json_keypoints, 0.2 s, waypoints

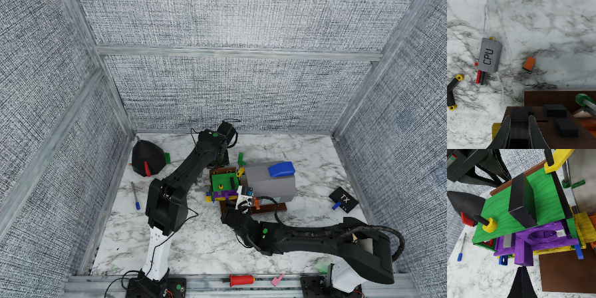R 265 57 133, 83 35 -44, 10 -86 -50, 0. L 423 107 157, 31 4 -95, 12 -99 0, 20. Camera -92 98 900, 63 -3 -78, -1 -100 3
{"right": {"points": [165.9, 14.3, 185.2, 264.0, 65.4, 137.5, 266.0, 48.2, 127.5]}, "left": {"points": [385.6, 103.0, 271.3, 425.8, 87.6, 157.5, 420.9, 126.9, 157.4]}}

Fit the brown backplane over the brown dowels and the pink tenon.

{"right": {"points": [166.1, 13.5, 185.4, 264.2, 64.6, 137.8, 266.2, 47.4, 127.8]}, "left": {"points": [378.6, 102.6, 275.7, 419.5, 95.8, 162.6, 417.0, 115.6, 162.3]}}
